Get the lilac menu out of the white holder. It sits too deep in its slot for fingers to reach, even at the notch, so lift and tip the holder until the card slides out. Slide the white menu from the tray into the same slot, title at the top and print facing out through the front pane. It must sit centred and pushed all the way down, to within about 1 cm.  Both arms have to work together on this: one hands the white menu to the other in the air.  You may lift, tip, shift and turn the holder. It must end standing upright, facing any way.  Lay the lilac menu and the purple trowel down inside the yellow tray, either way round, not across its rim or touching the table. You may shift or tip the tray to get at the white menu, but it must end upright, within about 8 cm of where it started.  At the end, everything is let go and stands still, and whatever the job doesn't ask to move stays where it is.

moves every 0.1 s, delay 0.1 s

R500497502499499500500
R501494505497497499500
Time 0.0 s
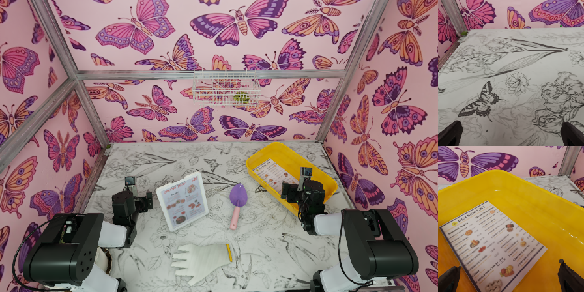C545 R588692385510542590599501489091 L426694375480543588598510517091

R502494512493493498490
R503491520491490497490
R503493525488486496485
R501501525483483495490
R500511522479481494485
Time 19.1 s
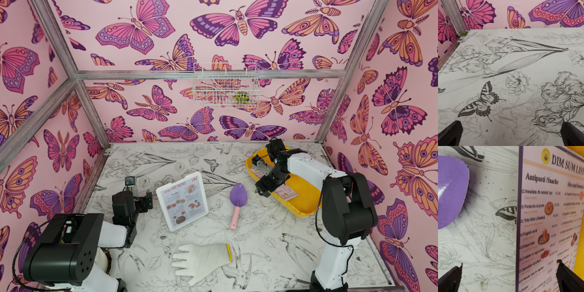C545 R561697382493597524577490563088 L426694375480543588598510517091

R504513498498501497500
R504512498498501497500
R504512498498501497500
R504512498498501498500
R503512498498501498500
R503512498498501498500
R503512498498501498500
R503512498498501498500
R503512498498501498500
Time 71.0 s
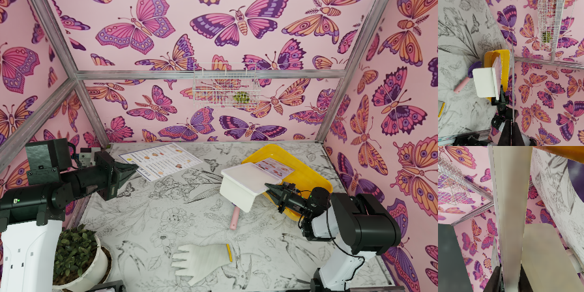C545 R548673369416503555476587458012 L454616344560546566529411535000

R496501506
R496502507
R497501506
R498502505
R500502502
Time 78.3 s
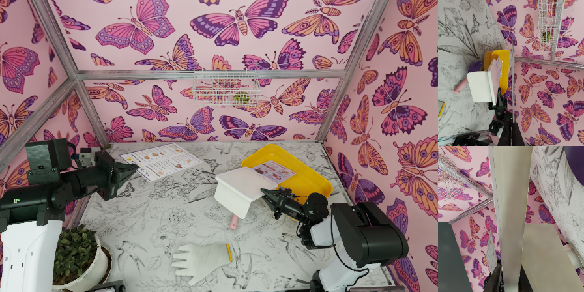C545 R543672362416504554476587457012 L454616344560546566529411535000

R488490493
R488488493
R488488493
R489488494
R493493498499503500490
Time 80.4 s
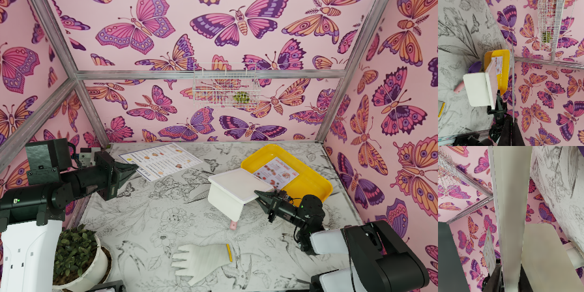C545 R536669358417506555477587456012 L454616344560546566529411535000

R493491508521500484490
R492489510524499483490
R492487511526499482490
R492486511526499481490
R492487511526499481490
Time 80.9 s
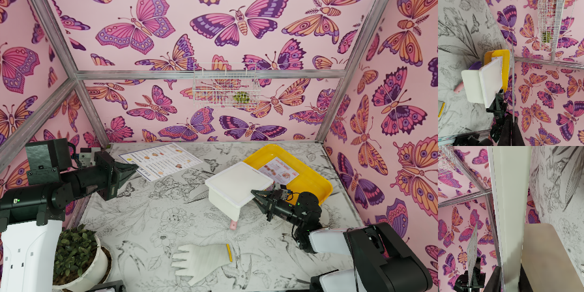C545 R534670358417510555494597474012 L454616344560546566529411535000

R492486510527499481490
R492486511527499481490
R492486511527499480490
R492484511527499480490
R492483511528499481490
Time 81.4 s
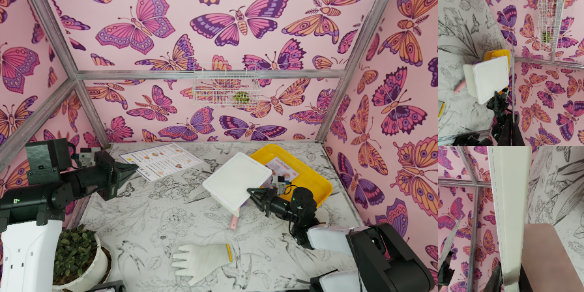C545 R531670361418514556517599499012 L454616344560546566529411535000

R492484511528499481490
R492484512527499480490
R492485513527499480490
R493484514527499480490
R494484515527499480490
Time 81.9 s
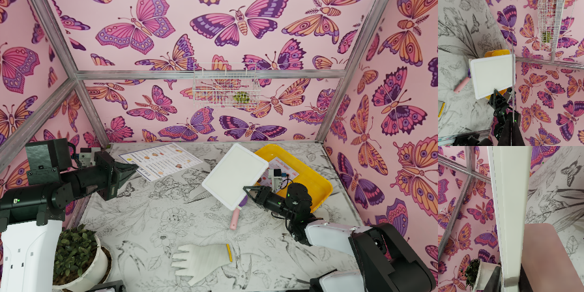C545 R529670363421518559538589524012 L454616344560546566529411535000

R494485516526499479490
R494486516526500479490
R494488517525500479490
R494490517524500478490
R494491518524500478490
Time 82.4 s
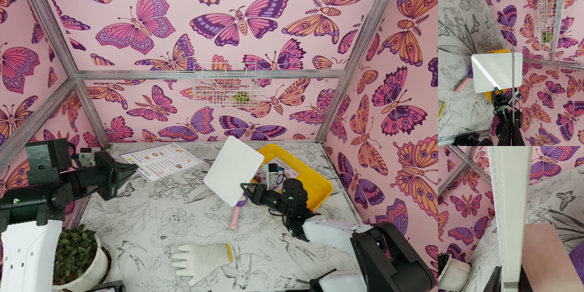C545 R528669367425521563557568545012 L454616344560546566529411535000

R494490519524500478490
R494489519524500479490
R494488519524501479490
R494487519524501479490
R494487519525501479490
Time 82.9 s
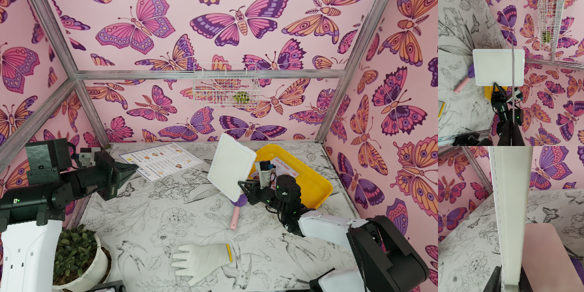C545 R527671372431525568571539558012 L454616344560546566529411535000

R494486519525500479490
R494486519525500479490
R493483518525500480490
R491482517526499480490
R490481515526499480490
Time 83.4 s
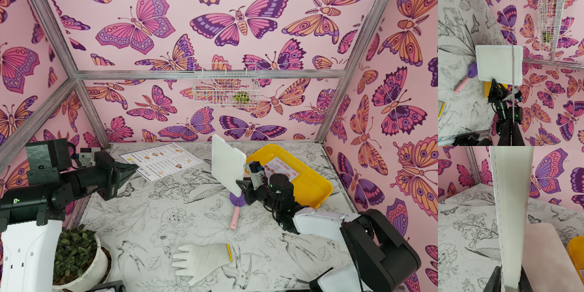C545 R526673376437528573577506564012 L454616344560546566529411535000

R489480514527498481490
R488477514528497482490
R487475513528497482490 L500500494500498502500
R486473513529497483490 L500500488500496503500
R485472511529496483490 L499501473499493506500
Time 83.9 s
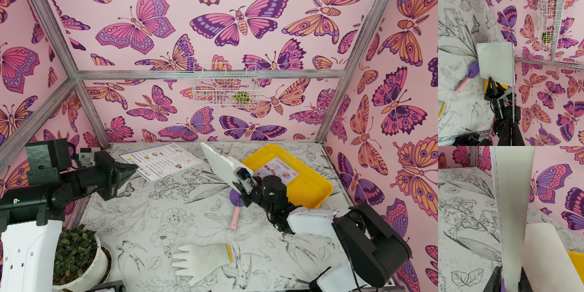C545 R523676377440528575570472566012 L454616344559546566530411535000

R486473511528496485490 L499501464498490508500
R489473511523498489490 L498503469497491507500
R488473510523498490490 L495512477496489506500
R488473510522498490490 L492517485496489506500
R488473509521498492490 L493521491495490505500
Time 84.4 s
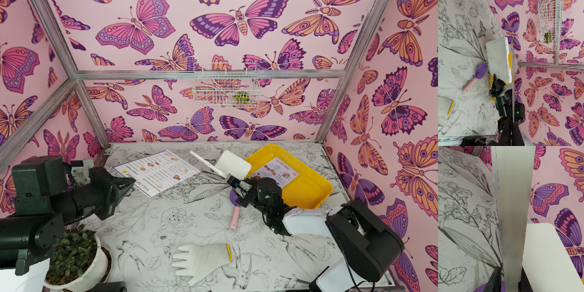C545 R520676377441525577557445561012 L456615331551549571535413535000

R489474509519498494490 L492521499496491504500
R490474509517498496490 L492518505497493502500
R491474509515499497490 L493515508498494501500
R491475509514499498490 L496510509500496501500
R491475509513499499490 L497506508502497501500
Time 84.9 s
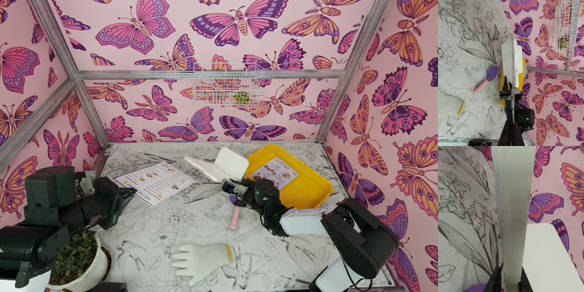C545 R519676377441523578547432556012 L455623330545555571536417542000

R490475509513499500490 L498505507502498500500
R490475508513499500490 L498506507
R490474508512499501490 L499504506
R492474508511500502490 L500502504
R493474509510500504490 L500498503
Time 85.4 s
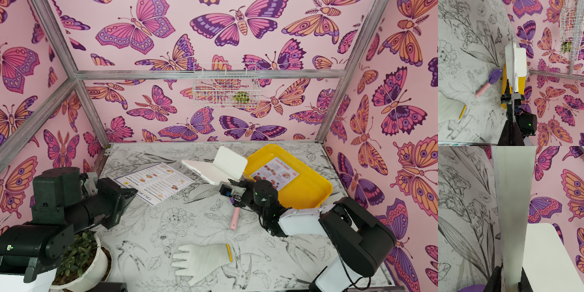C545 R518676377441522578541426553012 L454626332543555571536417543000

R493474509509500505490 L500498502
R493475509508500505490 L500498502
R493475508508500505490 L500499502
R493476508508500505490 L500499502
R493476508507500505490 L500499502
R493476508507500505490
R493476508507500505490
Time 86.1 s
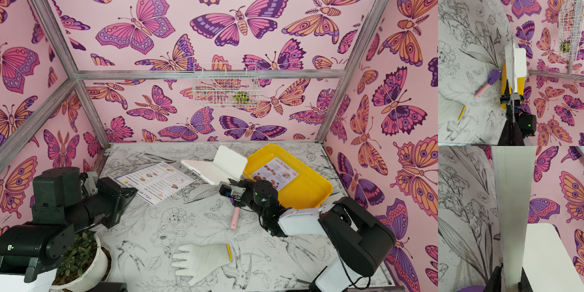C545 R518675378441521578541425551012 L454626332543555572536417542000

R493476508507500505490
R493476508507500505490
R494478507507500504490
R497485504505500503490
R499493502503500502490
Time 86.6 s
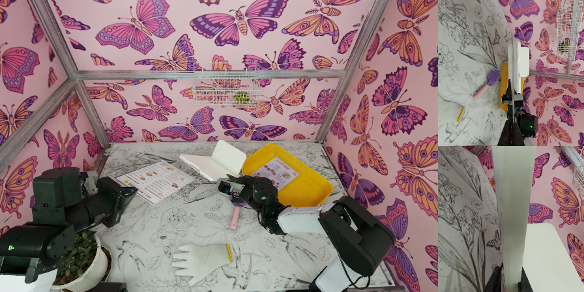C545 R516669380441515579544423547012 L454625333543554573535416541000

hold
hold
R497503499505499494490 L500507503
R494504499509498489490 L500514507
R494510499509498489490 L500512507
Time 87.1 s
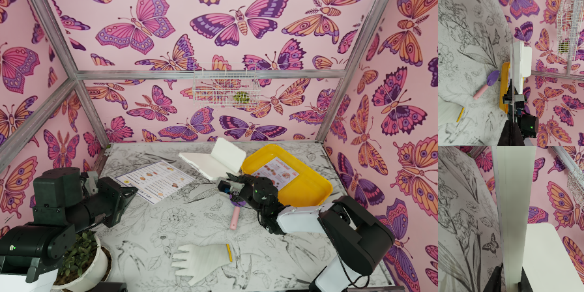C545 R516669380440513579543421545012 L454627333543554572535416541000

R496514499507499491490 L500504505
R499515500506500494490 L500496503
R501513499504501496490 L501496502
R502511498503500498490 L501498501
R503511497
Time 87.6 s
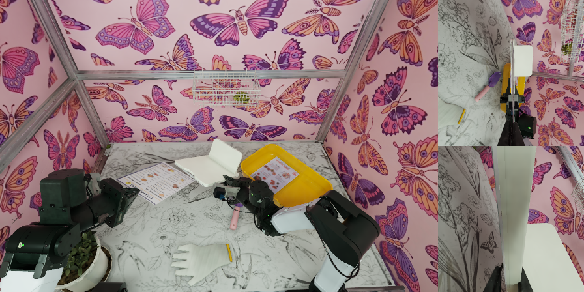C545 R513673380440512579534415539012 L454629335543554572535416542000

R504514496
R504517495
R504518495
R504515495
R504511495
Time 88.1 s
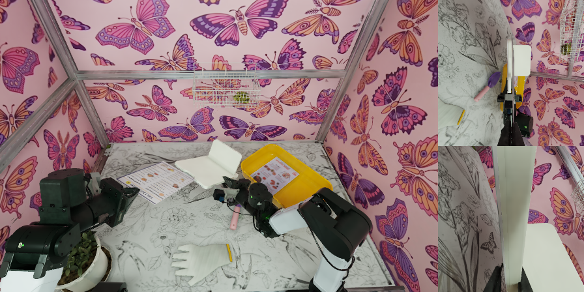C545 R513676381440511579535414538012 L454629335543554573535416542000

R504509495
R504508495
R504510495
R504511495
R504511495498500498490
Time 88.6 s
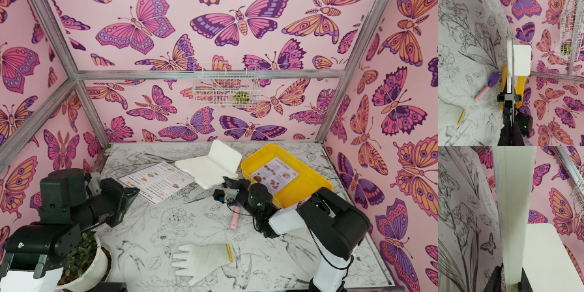C545 R513675381440509579535414537012 L454629335543554572535416541000

R504511495497500498490
R504511495497500498490
R504512495497500498490
R504512495497500498490
R504512495497500498490
R504512495497500498490
R502506497499500499490
R499499500500500500490
R498496502
R498496502
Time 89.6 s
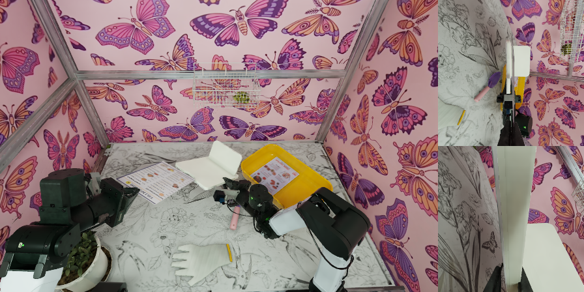C545 R513676380440510579535414537012 L454629335543554573535416542000

R499496502
R499496502
R498496502
R498496502
R498496502
R498496502
R498496502
R499496502
R499496502
R499497501
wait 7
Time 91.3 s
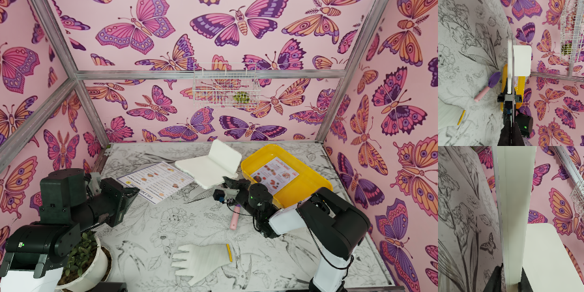C545 R513675381440509579535414537012 L454629335543554573535416542000

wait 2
L498501502
L496502504
L496503504
L496504505501502500500
L497504505501503500500
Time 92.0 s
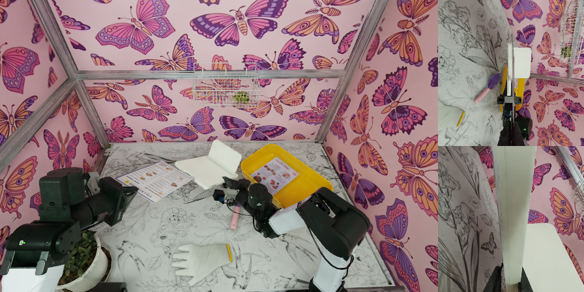C545 R513676381440510579535414537012 L453629336542554573534416542000

L498505505501504500500
L501506503500504500500
L502506501500504500500
L502506500
L501507499
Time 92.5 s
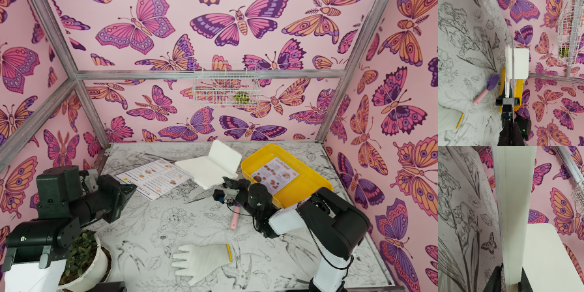C545 R513676381440510579535414537012 L452629337543552573534415540000

L501507500
L501507500
L501508500
L501508500
L501508499
L501508499
L501508499
L501508499
L501508499
L501508499
L501507499
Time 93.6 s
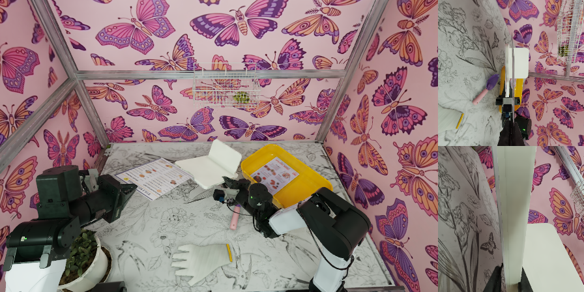C545 R513675381440510579535414537012 L452629337544552573535415540000

L500504499
hold
hold
hold
hold
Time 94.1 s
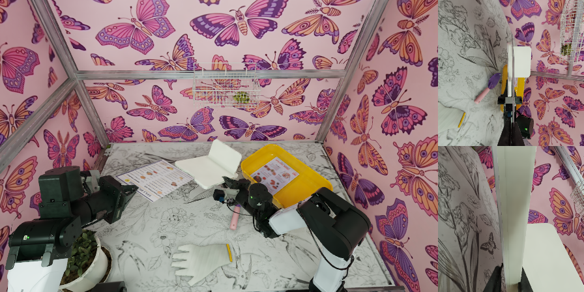C545 R513675381440510579535414537012 L452630337545553572535416540000

L501501502
L503502504
L504503506
L503504507
L502504507
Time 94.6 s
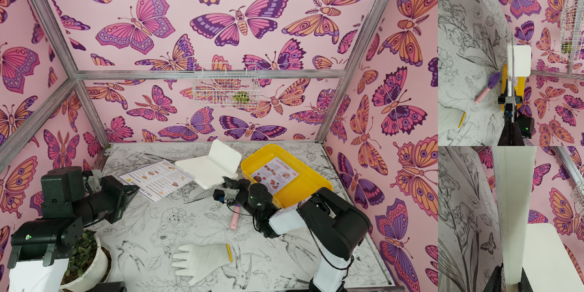C545 R513675381440510579535414537012 L453631338546553572536415539000

L502505508499497500500
L504505504499497500500
L504506500499497500500
L504506496499496500500
L503507493499496500500
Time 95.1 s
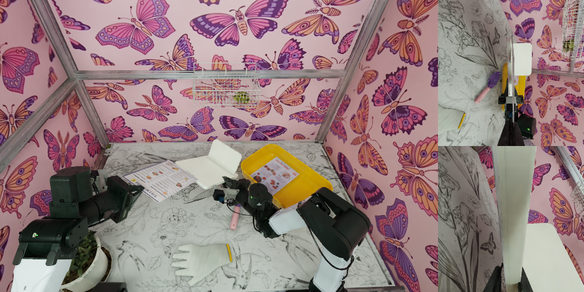C545 R513675381440510579535414537012 L456633339546553571537415538000

L503508492498496500500
L502509492497495500500
L503509493497496500500
L502511492497495500500
L502512492497495500500
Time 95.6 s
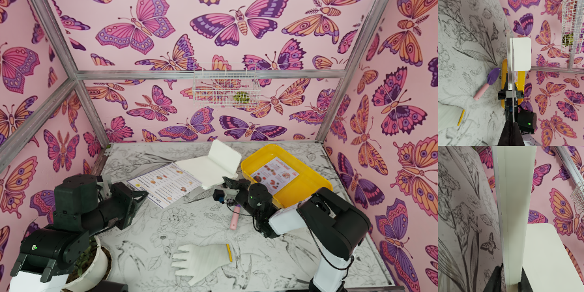C545 R513675381440510579534414537012 L459634335547551572537414536000

L502513491496495500500
L501513492495495500500
L501514492495495501500
L500513497495496502500
L499512502494496502500
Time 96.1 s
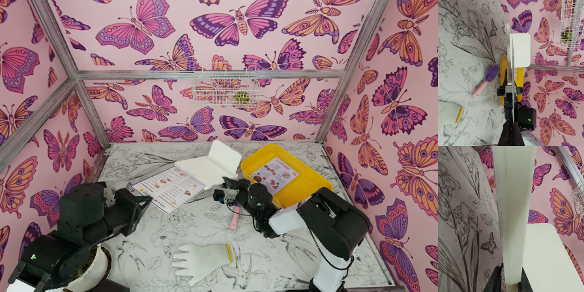C545 R513676381440510579534414537012 L463635332548549572536413535000

L498510506494496502500
L499510508493496502500
L499508509494497503500
L498507508494497503500
L497506504495498503500
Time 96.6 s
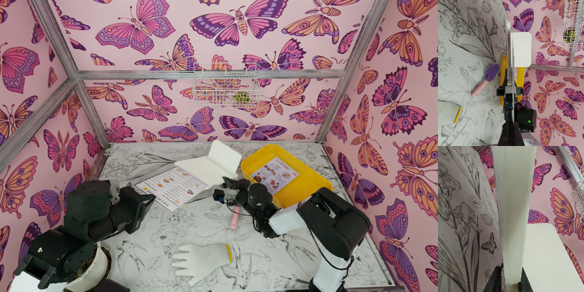C545 R513676381440510579535414537012 L464636334548551571535414537000

L496505501496498503500
L495505499496498503500
L496505499496498503500
L496505499496498503500
L496505499496498503500
L495505499496498503500
L495505498496498503500
L495505498497498502500
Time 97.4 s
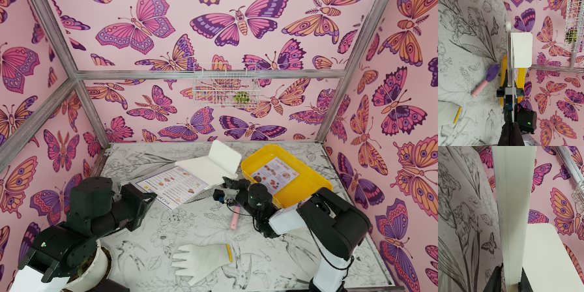C545 R513676381440510579535414537012 L464636335548552571535415538000

L495505498497498502500
L496505498497498502500
L496505498497498502500
L496505498497498502500
L493501495497498502500
L490497492498497502500
L487493489498497502500
L485490486499498502500
L484488486
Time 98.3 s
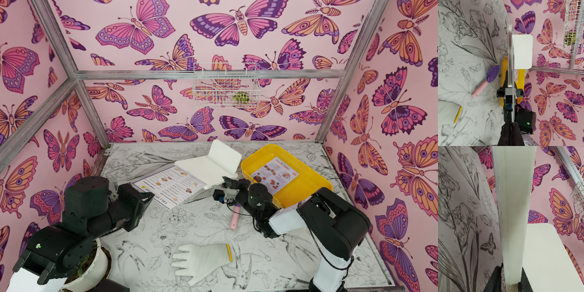C545 R513675381440510579535414537012 L462634334546552572535415539000

L486487485
L487487493
R500503500 L488488499499502500500
R500503500 L493492502
R500503500 L499495504499505500500
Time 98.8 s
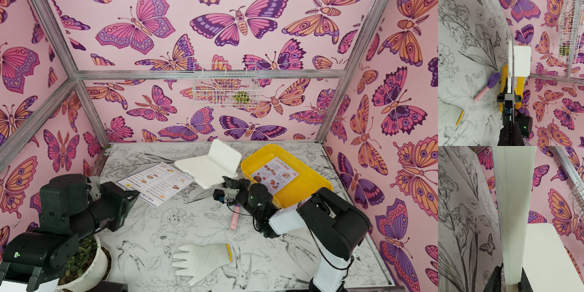C545 R513675381440509579535414536012 L454629333541553574534416542000

R500503500 L501494504500505500500
R500503500 L499490505501504500500
R500503500 L498490505501503500500
R500503500 L500492502501503499500
R500503500 L501493503501503499500
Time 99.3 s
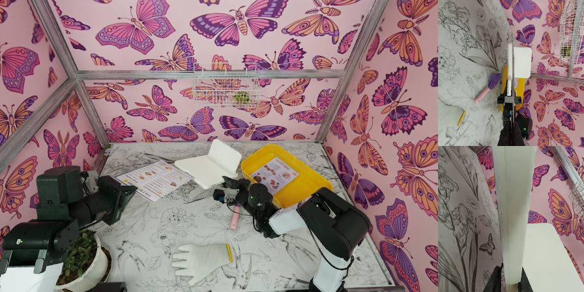C545 R513675381440509579535414536012 L452628336542554573535416542000

R500503500 L502494504
R500503500 L501494506
R500503500 L500494507
R501502500 L500492505
R500502500 L501491502503501500500
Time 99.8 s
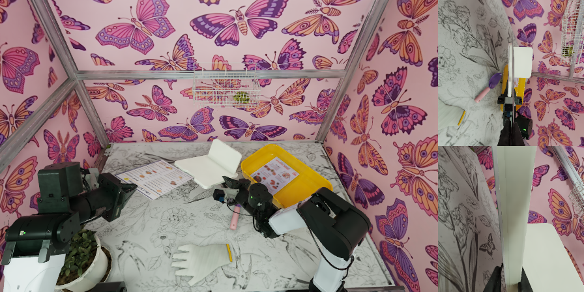C545 R513675381440509579535414536012 L452629338544555571535417543000

R500503500 L502490501504501500500
R500503500 L502490500504501500500
R500502500 L502490500503501500500
R500503500 L501490501504500500500
R500503500 L501490501504500500500
R500503500 L501491501503500500500
R500502499 L501491501503500500500
R500503499 L501491501503500500500
R500503500 L501491501503500500500
R500503500 L501491501503500500500
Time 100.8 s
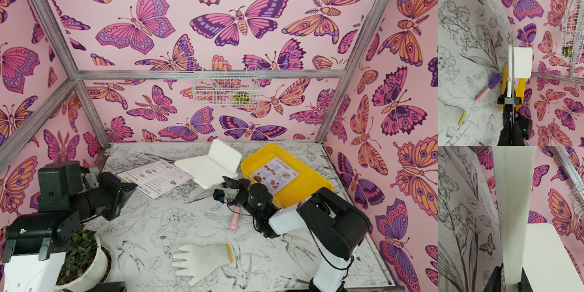C545 R513675381440509579535414536012 L452628338544555571535417543000

R500503500 L500493501
R500503499 L500496501
R500503500 L500498501
R500503500 L500498501
R500503500 L499498501
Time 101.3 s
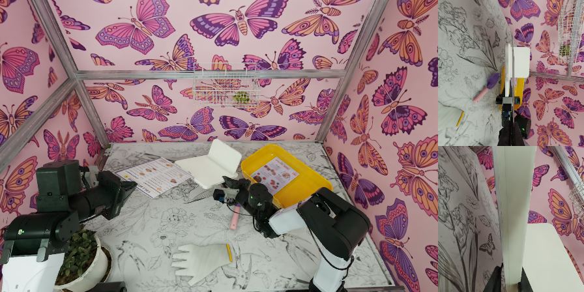C545 R513675381440509579535414536012 L452627338544554572536416541000

R500503500 L499498501
R500503500 L499498501
R500503500 L500498501
R500503499 L499498501
R500502499 L499498501
R500503499 L499498501
R500503500 L500498501
R500503500 L497501500501500499500
R500502500 L495504500501501499500
R500503499 L495506500
R500503499 L497509498501503500500
R500503500 L499512497501504500500
R500503500 L498512497501504500500
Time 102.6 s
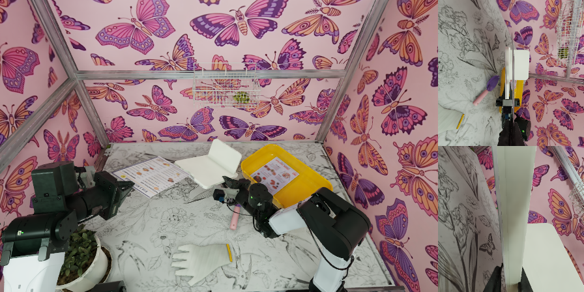C545 R513675381440509579535414536012 L450628338543553573535416541000

R500502500 L499509498500504500500
R500503499 L501507499500504500500
R500503499 L503506499500503499500
R500503500 L503507499
R500503500 L502507499
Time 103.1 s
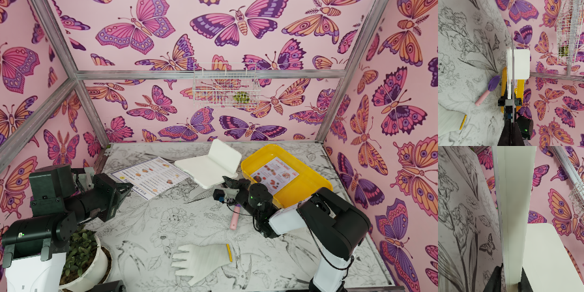C545 R513675381440509579535414536012 L449628338544552573537415539000

R500503500 L502506499
R500503500 L502505499
R500503500 L502505499
R500502500 L502505499
R500502499 L502505499
R500503500 L501505499
R500503500 L501503500
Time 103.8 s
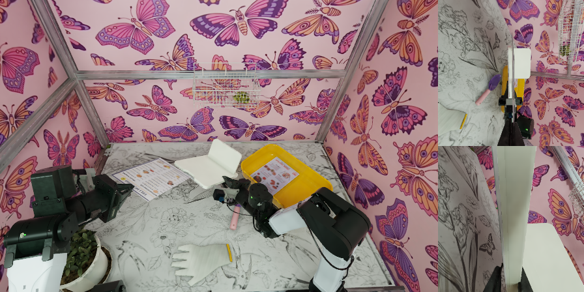C545 R513675381440509579535414536012 L450630338545552572536415539000

R500503500
R500503499
R500503499
R500503499
R500503500
R500503500
R500503500
R500503499
R500503500 L502502500
R500502500 L504503501
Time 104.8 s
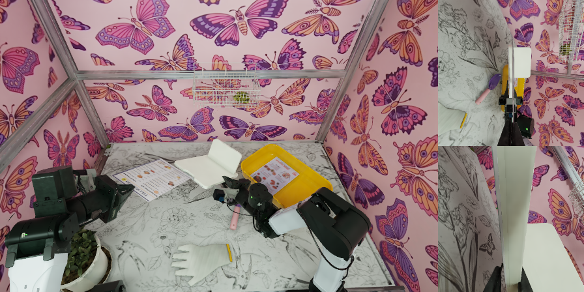C545 R513675381440509579535414536012 L450630338546552572536415539000

R500503500 L505505503
R500503499 L504505504
R500503499 L502504506
R500502499 L500503507499497501500
R500502500 L500503506499497501500
